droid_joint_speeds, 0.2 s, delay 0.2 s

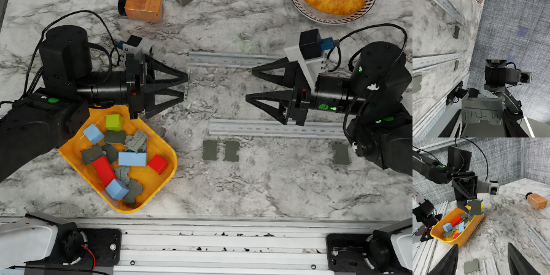R joints 19 80 29 42 -59 6, 268 -57 189, 19 98 -10, 95 -21 -25, 55. L joints -15 80 37 14 65 -77, 268 74 180, 12 -97 -21, 26 -17 95, 46. Camera 7 -6 712, 30 6 -95, 2 -100 -5

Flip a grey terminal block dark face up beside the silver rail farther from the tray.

[0.12, 0.20, 0.04, 0.36, 0.11, 0.20, 0.40, -0.07, 0.15, -0.03, 0.54, -0.03, -0.42, 0.61]
